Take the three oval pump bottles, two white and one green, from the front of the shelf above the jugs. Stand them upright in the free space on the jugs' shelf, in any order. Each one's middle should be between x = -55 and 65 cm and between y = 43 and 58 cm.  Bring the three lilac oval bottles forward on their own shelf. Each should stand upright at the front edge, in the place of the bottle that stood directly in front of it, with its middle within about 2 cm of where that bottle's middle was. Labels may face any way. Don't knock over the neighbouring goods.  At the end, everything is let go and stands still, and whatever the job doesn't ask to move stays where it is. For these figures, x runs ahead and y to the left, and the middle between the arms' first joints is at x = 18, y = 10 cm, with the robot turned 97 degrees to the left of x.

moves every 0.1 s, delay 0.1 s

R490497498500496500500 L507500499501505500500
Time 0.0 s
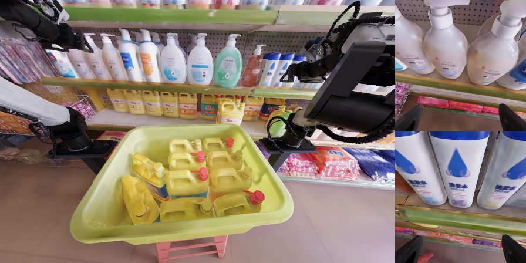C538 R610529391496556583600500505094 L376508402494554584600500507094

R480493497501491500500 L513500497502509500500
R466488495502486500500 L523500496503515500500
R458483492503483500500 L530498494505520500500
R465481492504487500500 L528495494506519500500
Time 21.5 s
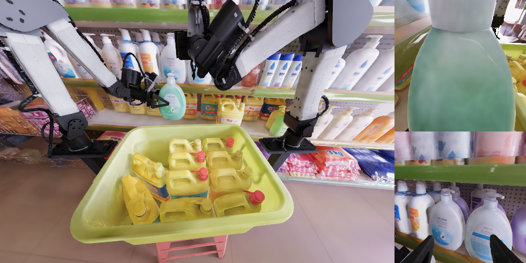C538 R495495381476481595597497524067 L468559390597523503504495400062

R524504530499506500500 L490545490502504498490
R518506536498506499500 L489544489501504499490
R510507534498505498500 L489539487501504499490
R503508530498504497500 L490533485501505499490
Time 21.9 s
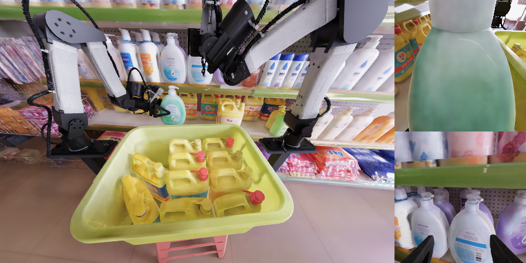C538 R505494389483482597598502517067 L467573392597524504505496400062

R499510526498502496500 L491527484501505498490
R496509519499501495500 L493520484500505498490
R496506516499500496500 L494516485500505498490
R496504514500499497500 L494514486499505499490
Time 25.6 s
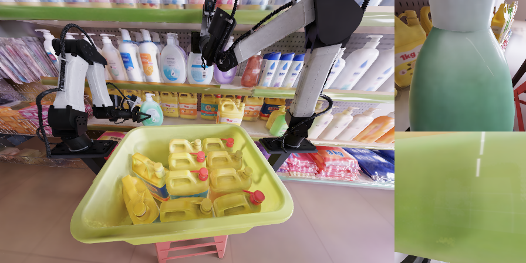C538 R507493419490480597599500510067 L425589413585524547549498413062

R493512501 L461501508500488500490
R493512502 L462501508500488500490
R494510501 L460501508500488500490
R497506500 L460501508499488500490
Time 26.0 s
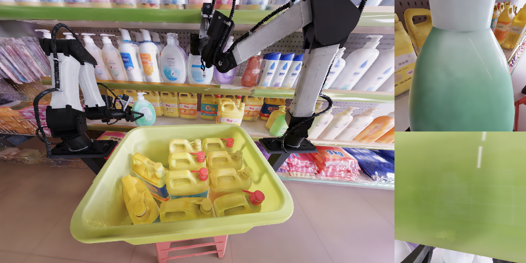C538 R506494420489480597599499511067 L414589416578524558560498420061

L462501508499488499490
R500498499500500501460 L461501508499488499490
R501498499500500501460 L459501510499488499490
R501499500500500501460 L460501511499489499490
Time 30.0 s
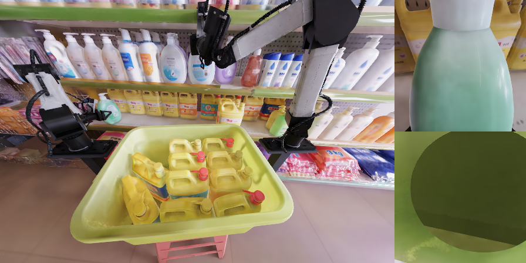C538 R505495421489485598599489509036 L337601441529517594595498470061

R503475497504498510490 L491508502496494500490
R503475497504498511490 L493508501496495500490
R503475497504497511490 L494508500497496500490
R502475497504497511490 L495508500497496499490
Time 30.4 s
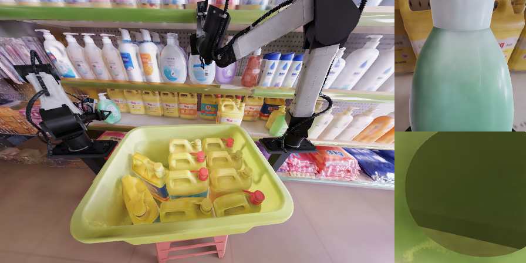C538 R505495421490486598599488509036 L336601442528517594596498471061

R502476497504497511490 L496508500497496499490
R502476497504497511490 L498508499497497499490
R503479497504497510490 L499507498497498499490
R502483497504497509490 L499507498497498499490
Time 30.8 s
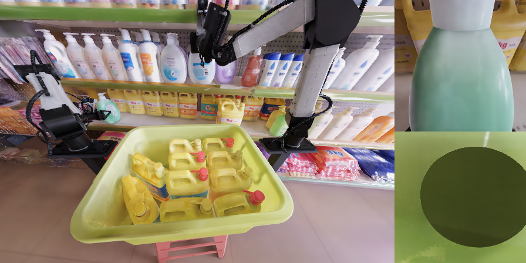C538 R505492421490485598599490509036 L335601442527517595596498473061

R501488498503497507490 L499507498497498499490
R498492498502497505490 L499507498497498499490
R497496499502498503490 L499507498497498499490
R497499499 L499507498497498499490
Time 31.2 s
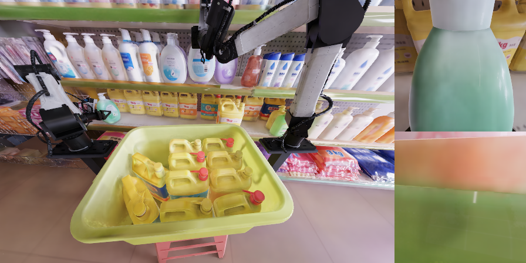C538 R506489420490482598599496509036 L335601442527517595596499473061

R497500500 L499507498497498499490
R497502501 L500506498
R497504501 L500506498
R497504501 L501506498
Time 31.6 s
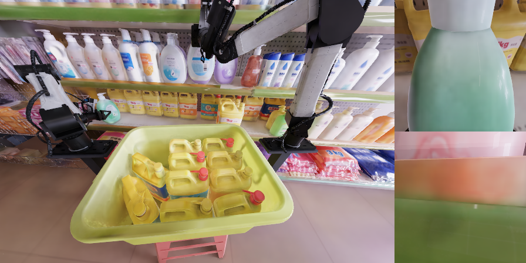C538 R506488420490481598599498510036 L335601442526518595596499474061

R497504500 L501506498
R497504501 L501506498
R498504501 L500506498
R498504501 L500506498
R497506493498500499490 L500506498498499499534
R497507486 L501506498498499499534
R499510480496500498490 L501506498498499498528
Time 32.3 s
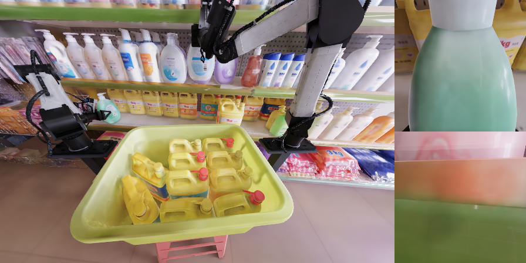C538 R506488420489480597599498511036 L334602443523519596597501477079

R500513474494501498490 L510502496499505495500
R503513468494502498490 L511496486500506494500
R506513465495503497490 L508490476500505495500
R506510460497502497490 L504484464501504496500
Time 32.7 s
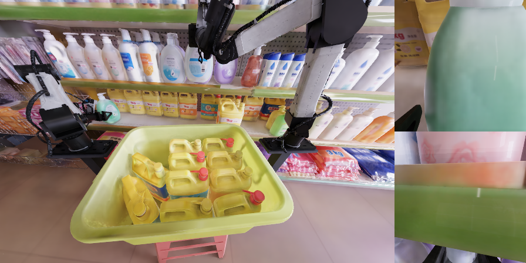C538 R503488414488482598599499512036 L332603443518522596598502481094

R507507457498502498490 L499473460503504498500
R500505459499502498490 L499460462505505500500
R492504462499501497490 L505456464504506501500
R492507476499501496490 L511464476504508501500
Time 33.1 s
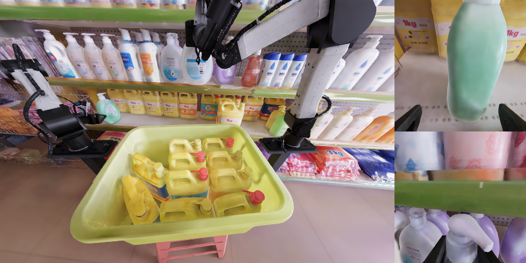C538 R501487399486482597599502514036 L329602428513526596599497487094

R478511484499499493490 L521467479502508501500
R464516489500497491490 L530468478499508500500
R454521489501495488490 L533467476498507499500
R447525485502493487490 L532463478498508500500
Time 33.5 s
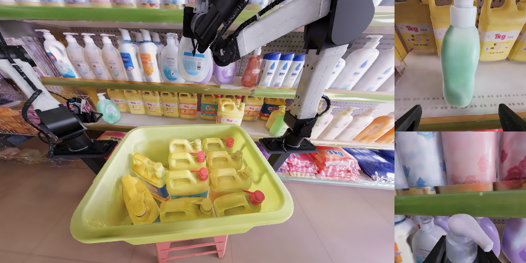C538 R499483394489481598599510513036 L333594421513529595599498487094

R444525482502491486490 L533465479498508500500
R444523483503491486490 L538468477496508498500
R448520485503491486490 L542470478497509498500
R450520486503491485490 L544472480497511497500
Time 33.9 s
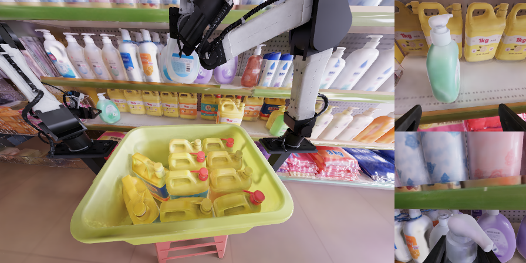C538 R490484391485481597598510517036 L340585416515533593599501484094

R452521487504491484490 L545475483498512497500
R458523489504491484490 L547476484498514496500
R464525491504492483490 L553476486499516495500
R468525492504492483490 L553477487500516494500
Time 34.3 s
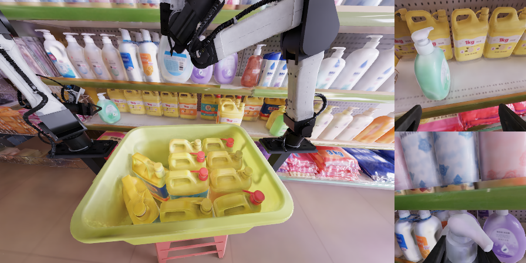C538 R484483388484480597597512519036 L349576410520538590597504477094

R470524493503493483490 L556476486500517493500
R470524493503493484490 L557475486501518492500
R470523493503493484490 L556474486501518492500
R472522493503493485490 L558473486502519491500
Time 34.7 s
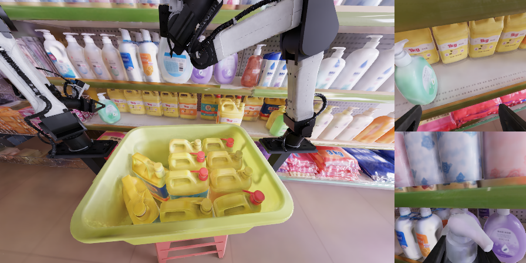C538 R482484388482480596597510520036 L360570407529542586594505466094

R478518494503494487490 L559472484502519490500
R486512496502497490490 L559471484502519489500
R495507499500499493490 L559469483502519489500
R501505502499501496490 L558468484503520489500
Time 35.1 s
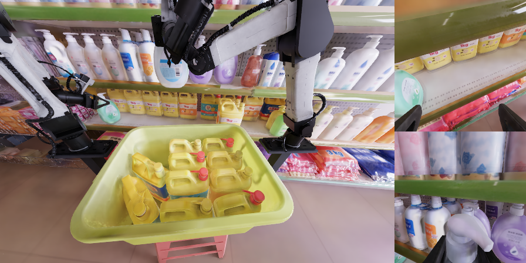C538 R476488386474479594596501527036 L371564405539543581589505455094

R503504503499502497490 L557466484503520489500
R505501503 L554463485504520489500
R506500503 L552458486505519488500
R506500503 L550457487506519488500
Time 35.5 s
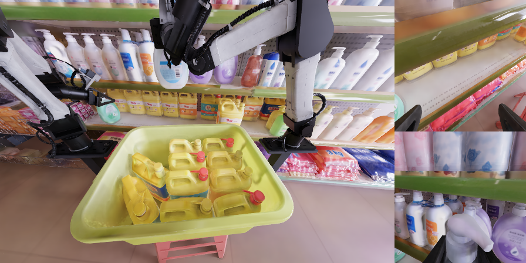C538 R474489386472480594596497528036 L386558401554543572579503439094

R506500503 L550456486506519487500
R506500503 L549456485506520486500
R506499502 L548455485506520486500
R506498501 L547453484507520485500
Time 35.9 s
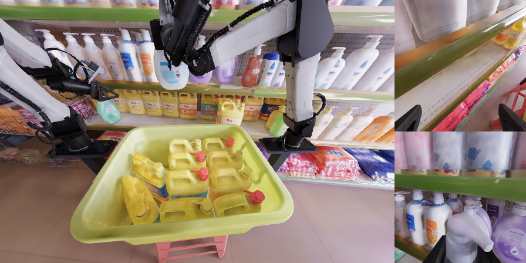C538 R474490386472480594596496528036 L399550398566540564569503427094

R505496501 L547452483507520484500
R505496501 L545453483506519484500
R505495501 L544452483504519483500
R504495500 L544452483503519483500
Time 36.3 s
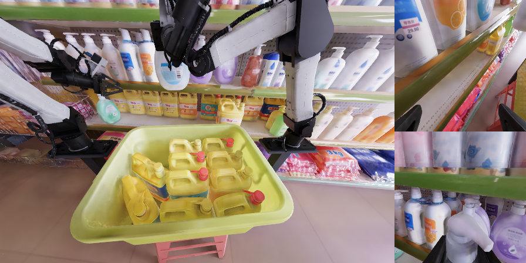C538 R475490386473481594596495527036 L409543396576535555557504418094

R503495500 L542452483502519483500
R503495500 L541451482502519483500
R502495500 L540449484503520483500
R502496500 L539449484504519484500
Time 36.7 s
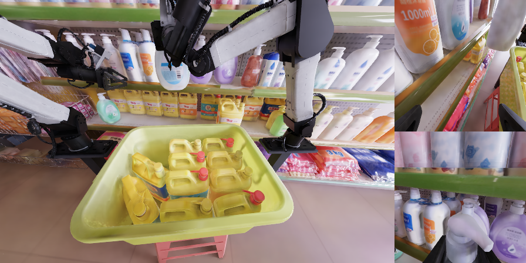C538 R475490386473481595596496526036 L422534392587528540542499409094

R502496500 L537450484504519485500
R501496500 L532452484504518486500
R501497500 L528455484504517487500
R501497500 L524459485504515488500
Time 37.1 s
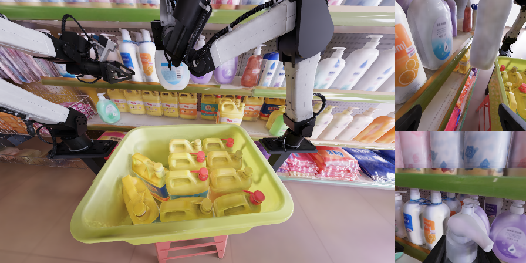C538 R475490386474481595596496526036 L431527390593521530531497405094

R501497500 L519465485503514490500
R501497499 L515468485503513491500
R501497499 L513471485503512492500
R501497500 L513472486503512492500
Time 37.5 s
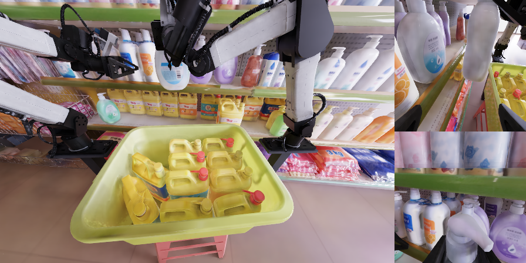C538 R475490386474481595596496526036 L437521389596515523524497403094

R501497500 L513474485503512493500
R501497500 L512475485502512493500
L512477485502512494500
L511478486502512494500
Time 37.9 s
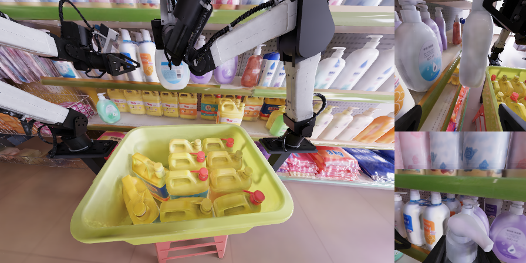C538 R476489386474481595596497526036 L440518388597512520520498402094

L508480487502511495500
L506481488502510495500
L505482487502509495500
L504484487501509495500
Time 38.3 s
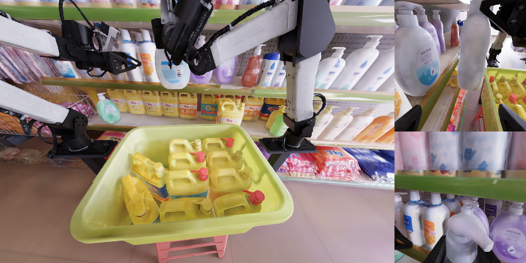C538 R476489386474481595596497526036 L441517388598511518519498402094

L504485487501509496500
L504487486501509496500
L504488487501508497500
L503490490501507497500
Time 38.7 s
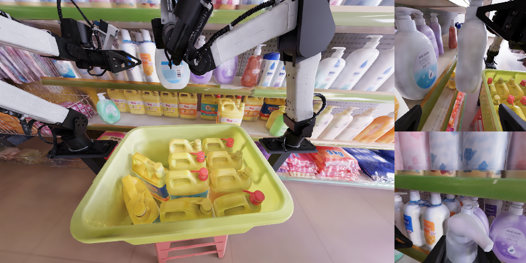C538 R476489386474481595596497526036 L442515387598509515516497401094

L501493493501505498500
L500496496
L500498498
hold
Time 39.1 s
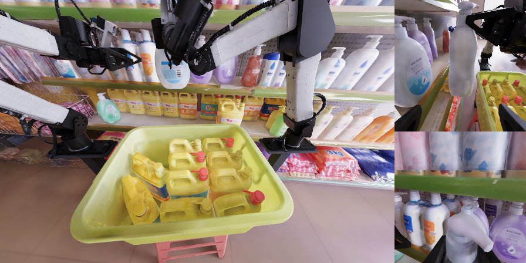C538 R476489386474481595596497526036 L442513385599507510510498401094

hold
hold
L499501501
L500501501
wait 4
L512502503500503502500
L525503505500506503500
L538504508499509504500
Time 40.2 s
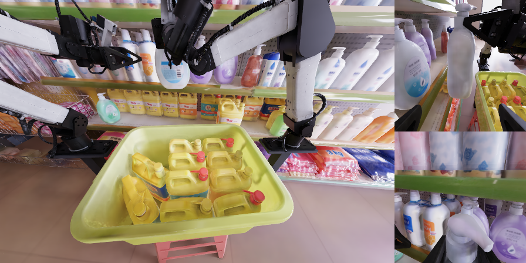C538 R476489386474481595596497526036 L444512384600506507507499400094

L542508510499508506500
L528509511500503505500
L526508508501500505500
L529506505502498505500
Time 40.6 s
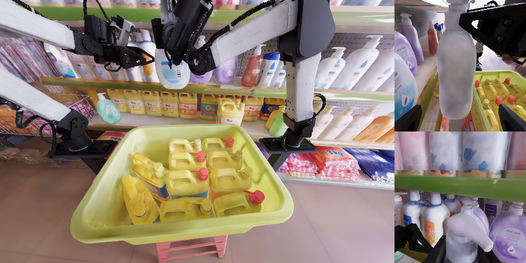C538 R476489386474481595596497526036 L456512385599510495496497400094

L538507504501499505500
L540508507500497506500
L537507510500495506500
L536504511501494505500
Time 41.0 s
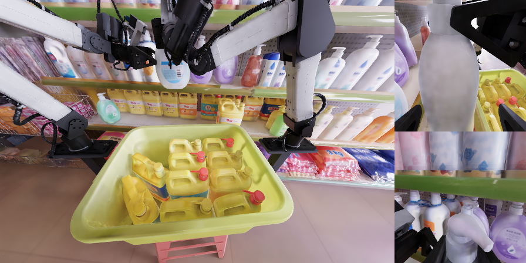C538 R476489386474481595596497526036 L466513383599514492492498400094

L523505511500494503500
L512506511500495502500
L504505511500495501460
L503503509500496501460
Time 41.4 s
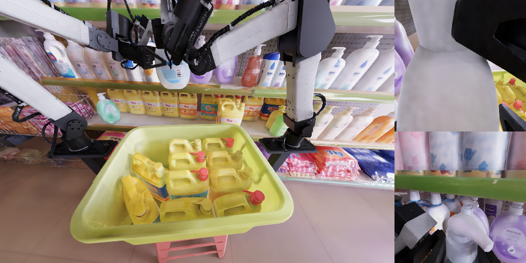C538 R476489386474481595596497526036 L474514384598518494494498400084

L503503508500497500460
L503502503499499500460
L502502503499499500460
L502502503499499500460
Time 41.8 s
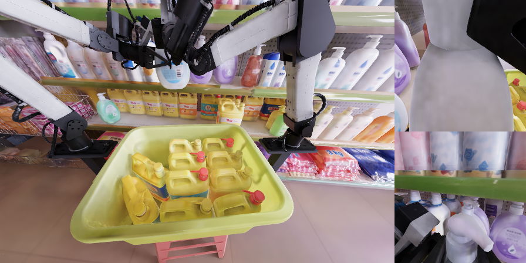C538 R476489386473481594596497527036 L474514385598519496497499400062

R500507500 L502495502
R500512500 L501487502
R499512500 L501487501
R499513500 L500488500
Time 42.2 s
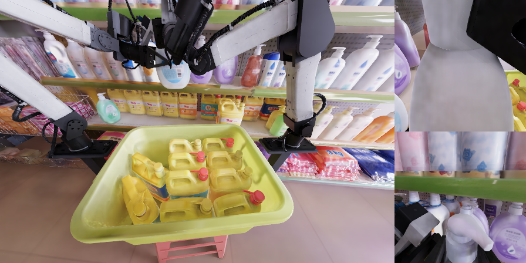C538 R476489387474480595597498526036 L475513386598519496496498400062

R498514499 L500490500
R497515499 L499490501
R497515499 L499490501
R497515499 L499491501
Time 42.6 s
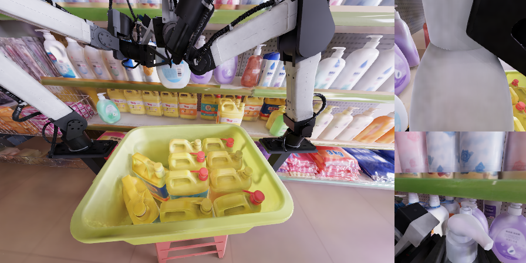C538 R477488387475480595597499526036 L475513386598520496497497400062

R497514499500500497518 L499490501
R496513499500500497518 L499489501
R496512499500500496516 L499489501
R495521501497503492500 L500481500507502495490
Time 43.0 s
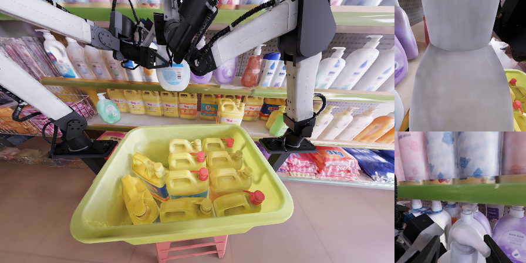C538 R477486386473476593596504528052 L475516386597524497499491400062

R491531502496504488500 L502473499512503492490
R489534502496504487500 L502472498513504491490
R495535496496504487506 L502472498513504491490
R502535490496504487506 L502472499512503492490
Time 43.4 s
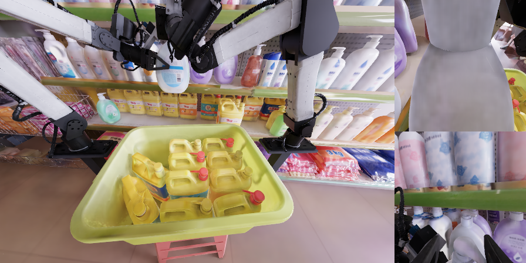C538 R478484386473474593595508529054 L474518386596527497501487401062

R508533484497504489500 L503473498512504492490
R514522483497504493500 L502474498512503492490
R514510489498504497500 L499492498510503493490
R514501497497504501500 L495512497508502495490
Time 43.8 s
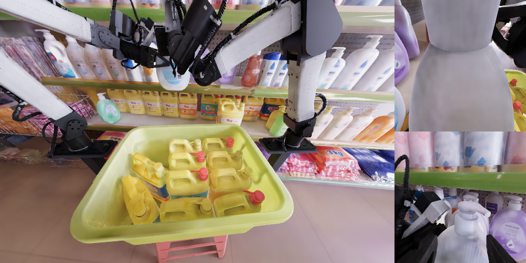C538 R478493381470478593595497530058 L475515387597525498500490400062

R514496504497505502500 L492532496505501497490
R513496505497505502500 L488551496
R512496505497505502500 L487557497499498502490
R512496505497504502500 L488556499499497502490
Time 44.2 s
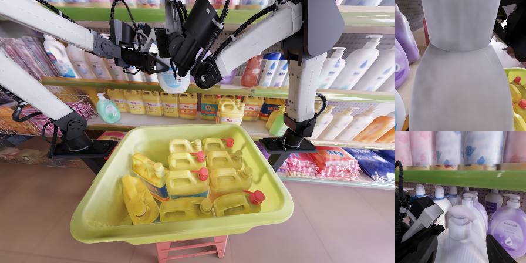C538 R479494379470478593595496530058 L474519386598519497497498400062

R510497504498503502500 L489553501
R507497503498502501500 L490553502
R503500502 L490558504500498501490
R500502502 L490563502499498502490
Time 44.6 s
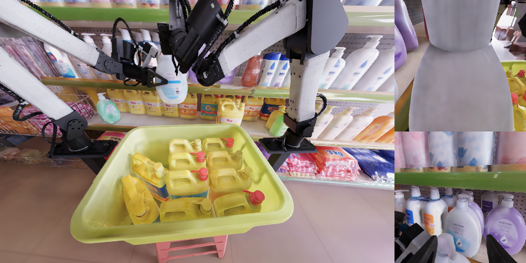C538 R482492380473480594596499527058 L471533386598519499499498400062

R498503501 L490562500499498502490
R498502501 L490561499
R497502500 L489560499
R497502500 L489557498
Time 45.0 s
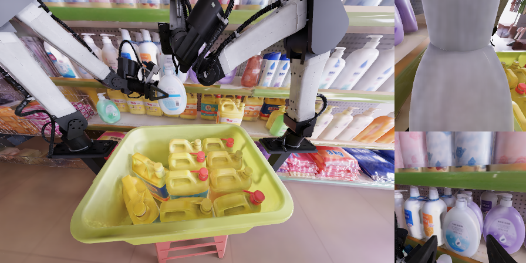C538 R482492380474480594596499526058 L469548388598521500501498400062

R495503506500501499508 L488557497499500502490
R493504513500502499508 L488557494
R491504518499503499505 L488556492
R487506527499505500500 L486559490
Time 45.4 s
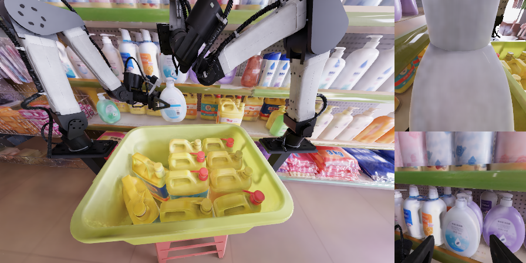C538 R482493381475481595597498526066 L469562391598521502502499400062

R482508532498505500500 L485560487497502502490
R478515534498505498500 L484557486497502502490
R476521533497505496500 L486548485497502502490
R476521529498504495500 L488536485498502501490
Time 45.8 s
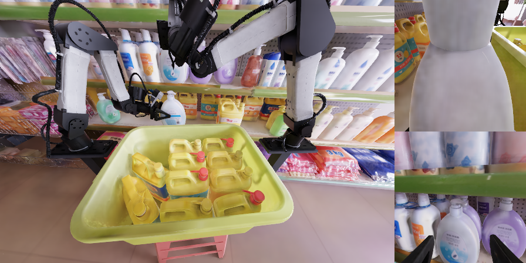C538 R481491391482482597598502519066 L466578392598522502502499400062

R477520524498503496500 L490526486
R480518520498503496500 L491522486498502500490
R483516516498502497500 L490522485496502501490
R485516514499502497500 L489521482494502503490
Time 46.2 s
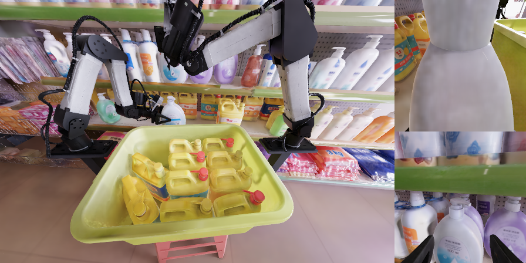C538 R477493398485484598599500515066 L466582394598520502502503400062

R486516513499502498500 L488520480492502504490
R486516513499502498500 L488519479492501504490
R487516513499502498500 L489519480491501504490
R488515513499502498500 L489519480491501504490
